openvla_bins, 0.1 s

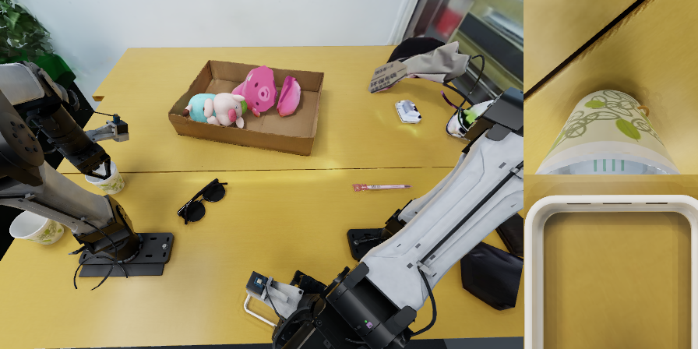R 48 265 467, -36 40 84, 42 -74 53, 74. L -414 -9 604, 0 60 80, 80 48 -37, 52. Camera 551, 0 -60 -80

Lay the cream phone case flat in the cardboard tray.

125 120 129 128 127 127 166 128 127 126 128 128 128 140
